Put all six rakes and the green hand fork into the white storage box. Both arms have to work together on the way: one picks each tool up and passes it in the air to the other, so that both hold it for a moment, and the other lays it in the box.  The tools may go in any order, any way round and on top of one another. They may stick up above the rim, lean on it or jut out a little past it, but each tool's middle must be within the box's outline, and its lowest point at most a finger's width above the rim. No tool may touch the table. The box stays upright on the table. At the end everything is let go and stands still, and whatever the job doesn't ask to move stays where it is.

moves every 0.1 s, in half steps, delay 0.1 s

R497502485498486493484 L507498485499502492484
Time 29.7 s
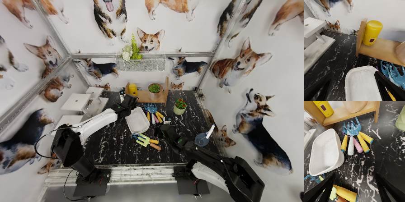C549 R518677335471564572594533508090 L451656374471556578594502534089

R495504468496472486484 L515494468498504486484
R493508451493458479475 L520492449496504479475
R494510441492452475484 L526478436498506473484
R494518437490448471476 L528468430501504470475
R494522434489446468483 L526468429501504470483
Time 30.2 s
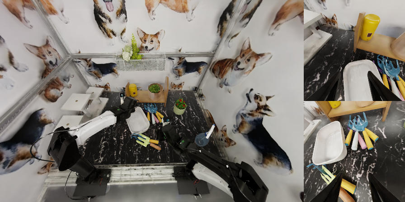C549 R517677329464567565593527523055 L455657367478560577595496531055

R494520434489446468491 L525476430498504473491
R490516433491444470500 L524482429496502473500
R489510434491444473500 L522484431496502473500
R486504438493444474500 L522484428495502471500
R488502439493444477500 L519484431497502472500
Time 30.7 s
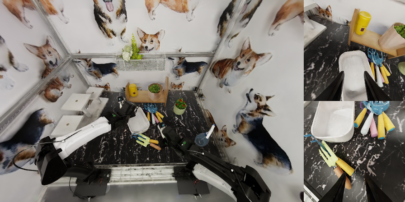C549 R517682318460578548586514549042 L461653355490563577594481528042

R488504442495446478500 L517484437496502473500
R492502455495458483500 L512486453496502479500
R492502463495460483500 L508490461495502481500
R491502467495462483500 L506492464497502482500
R488500470494462485500 L508492465497502482500
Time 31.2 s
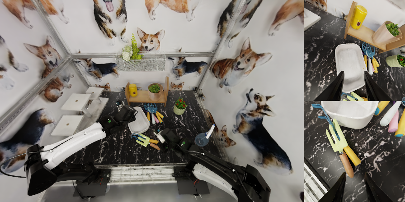C549 R516684309460585534572507569042 L465651346501566575591469526042

R491502473494462485500 L508490468498502483500
R493502477496462486500 L507488472499502482500
R495504478494462485500 L506490474498502480500
R494500482496470489500 L503488480500502484500
R494500485494466488500 L507484482499502482500
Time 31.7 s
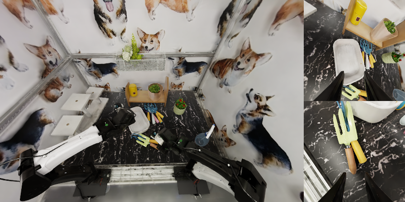C549 R515687305463590523558503581042 L466652341508567574589462526042

R496502486494460485500 L508484481499504479500
R496500489494464488500 L508486483501504480500
R496498489496474492500 L506486489503502484500
R499494489497484497500 L504484495503500490500
R498492493496490499500 L503486497503500493500
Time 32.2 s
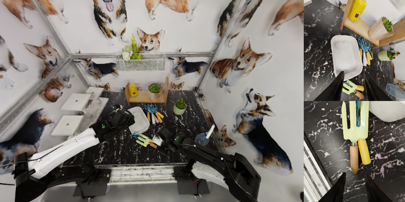C549 R515689304466593516544501590042 L467651339514568572586456525042

R498490493497492500500 L503486497503500493500
R497490495497494500500 L501486498503500493500
R497492495 L501488498502500494500
R498496496 L500490500
R500498497 L500496500
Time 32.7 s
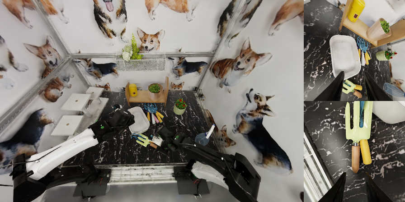C549 R515688303466593514541502591042 L467650338516567573585453525042

hold
hold
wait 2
R497516503
R495530503501502496500
R495552503
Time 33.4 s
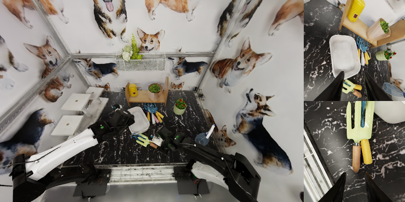C549 R515688303466593513540502591042 L468650338516566573585453525042

R500570503502504494500
R504564501502504494500
R502548504505504497500
R498528509507504501500
R499524507506504499500
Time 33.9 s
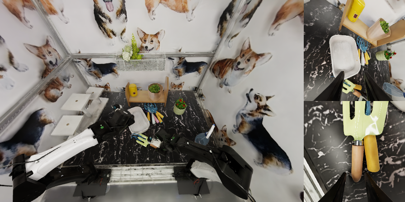C549 R514697303468594512540502592042 L468650338516566573585453525042

R503524503
R506524499
R508522496
R510520498
R510518498
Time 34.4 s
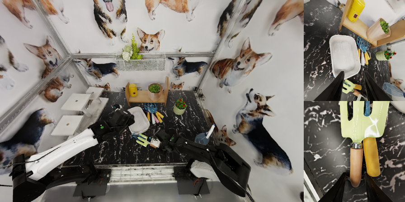C549 R513699304468594513540501592042 L468650338516566573585453525042

R510518498
R510518498
R508516496
R510516498500504497460
R510516498500504497460
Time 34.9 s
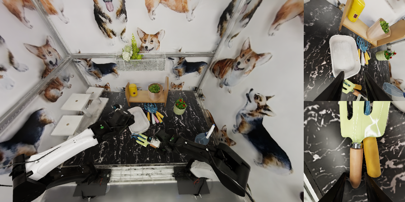C549 R513699304468594513540501592033 L468650338516566573585453525042

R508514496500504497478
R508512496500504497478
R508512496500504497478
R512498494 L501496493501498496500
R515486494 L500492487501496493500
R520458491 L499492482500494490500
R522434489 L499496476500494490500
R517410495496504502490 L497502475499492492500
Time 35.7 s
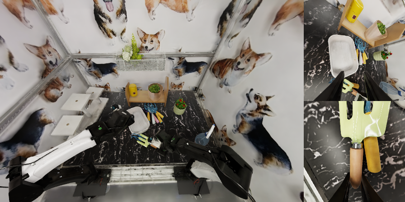C549 R515697303469594513541501591023 L468647337519564574582448524042

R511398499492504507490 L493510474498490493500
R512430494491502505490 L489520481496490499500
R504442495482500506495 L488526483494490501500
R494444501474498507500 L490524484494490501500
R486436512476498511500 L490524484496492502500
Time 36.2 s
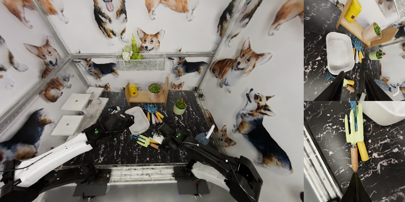C549 R515682305465593512544505589000 L470644333522562575577442526042

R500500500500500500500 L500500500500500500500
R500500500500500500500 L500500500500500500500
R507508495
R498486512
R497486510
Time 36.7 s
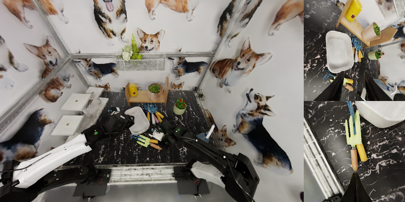C549 R514679307464593508545509589000 L470644332523562575576440527042

R497488507
R498490506
R489500501504496495535
R481514492506492487535
R482546491508488481523
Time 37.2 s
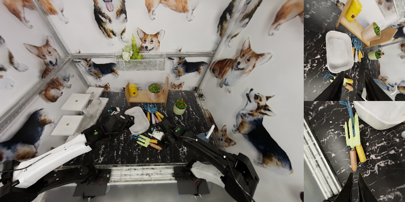C549 R514679307464593509544508589023 L470644332523562575576440527042

R485562493509488479500
R496562502511494483500
R503560503507498488500
R502550504507500495500
R502534504
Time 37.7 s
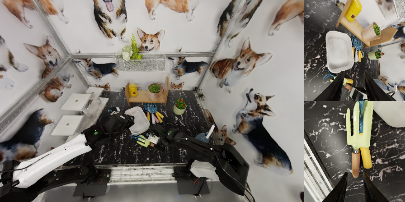C549 R511689305474596510538501592035 L470644332523562575576440527042

R502532501
R501530498
R503528497
R504528495
R504526495
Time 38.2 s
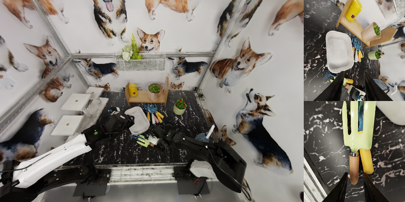C549 R511693306473596511538500592035 L470644332522562575576440527042

R505526494
R506528492
R505528494
R506526492
R506524492
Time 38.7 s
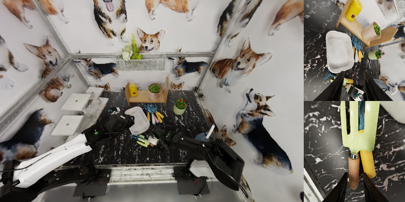C549 R511696306473596512538500592035 L470644332522562575576441527042

R508520493
R506516492
R506514492
R508512493
R509512492
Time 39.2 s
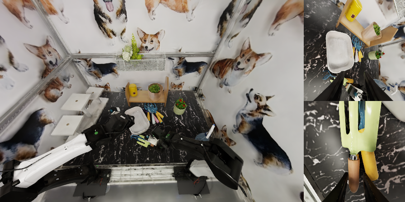C549 R511697307473595512538499592035 L470644332522562575576441527042

R509512492
R506512492
R504506495
hold
hold
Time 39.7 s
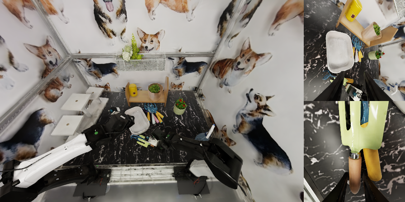C549 R511699306474596511538499592035 L470644332522562575576441527042

hold
R501504498
R500506497
R500506497
R498506499
R498504499500500500465
R500502500500500500465
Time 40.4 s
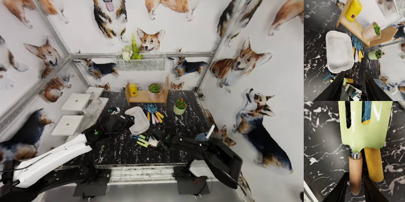C549 R512700305474596511538499592029 L470644332522562575576441527042

R500502500498500499479
R500500500498500499478
R500500500498500499478
hold
hold
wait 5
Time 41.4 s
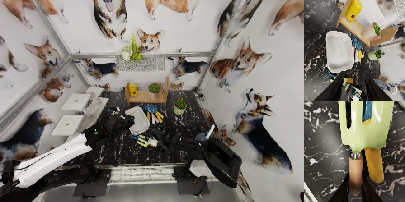C549 R511700305474596511538499592023 L470644332522562575576441527042

hold
R505494497 L494502498502504494500
R511488493 L491504495504508488500
R520476488 L486506492507514482500
R529466483 L482508491506514479500
R536452478 L486506492508516478500
R537448476 L493504492508518478500
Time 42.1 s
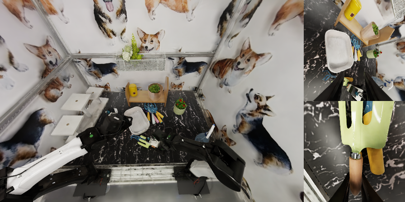C549 R514698303476597510539500592023 L467645331530559575572435522042

R538436474498500509490 L496506492508520478500
R537430473490502512490 L496506492509520476500
R514418486480504525490 L496504489509522476500
R488410496474504536490 L496504489509522476500
R461410507471502543490 L499500489512522476500
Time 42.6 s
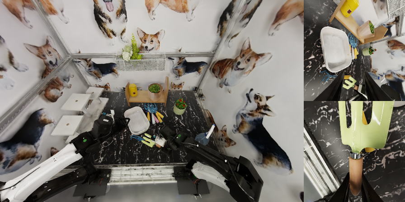C549 R521686301471595507545507589023 L464646330543553573565426515042

R444414509468502546490 L500502487512522476500
R433424513466500549490 L500502487512522476500
R428426516467502551490 L500500487512524476500
R423426520467504553490 L500500487512524476500
R417424523469506555490 L501500486513524474500
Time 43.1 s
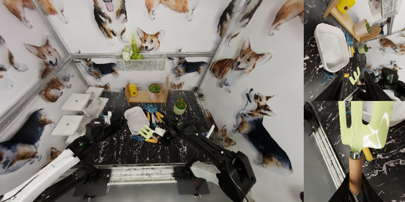C549 R513673307450586492547535581023 L460648329555544571556417508042

R415424526468510556490 L504502483513524474500
R411422531468512556490 L504500483513524474500
R408422534469512557490 L513498484514524476500
R409420537469512557490 L517498485516524474500
R406420537471512559490 L524496489514524473500
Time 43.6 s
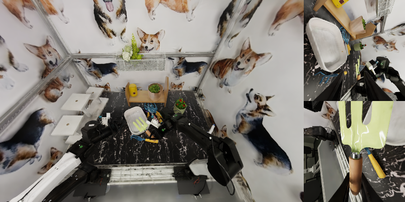C549 R499665313430568480542563566023 L459651328566534567545411500042

R407420536472512557490 L523494493514522473500
R429428528482508547490 L519490495512518479500
R433432520482506547490 L519486495512516479500
R438436514482506547490 L519484495512516479500
R448448507485504542490 L515490494511514480500
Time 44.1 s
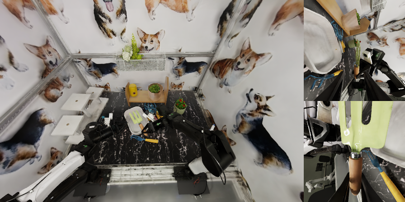C549 R487659320414547480533581549023 L463651328576523561534406492042

R453454504483504540490 L515494494508514481500
R455452505485504542490 L513492493511512480500
R459454503487502541490 L512490494509512482500
R463452501489502542490 L511490493509512482500
R469448501492502542490 L510488490509512482500
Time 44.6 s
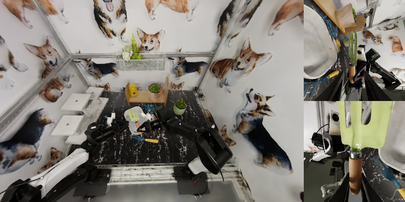C549 R480658321406529481522592531023 L466651329581515557525404489042

R473444499495502542490 L510490490509512482500
R478444498501500537490 L506492489508510486500
R478442495499502540490 L506490489510512485500
R481444492495506545490 L506488489511514480500
R485450490497504539490 L504494488508512483500
